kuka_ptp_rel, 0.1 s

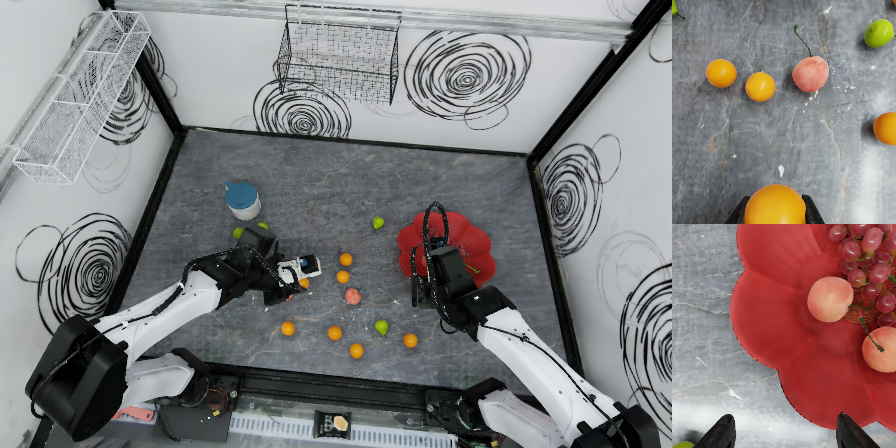R joints 28 67 39 -35 8 17, 251 -201 102, 47 8 -88, 15 -99 -1, 57. L joints -28 74 37 -20 27 40, 230 97 95, 20 -62 -76, -96 -27 -4, 29. Camera -38 4 896, 48 3 -88, 9 -100 2

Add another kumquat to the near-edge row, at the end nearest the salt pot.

R: PTP_REL {A1 0.99, A2 -3.28, A3 -1.96, A4 -0.59, A5 -3.59, A6 -6.39}
R: GRIP(57.4)
L: PTP_REL {A1 1.61, A2 -4.34, A3 -1.42, A4 -5.51, A5 -1.11, A6 2.51}
L: GRIP(15.4)
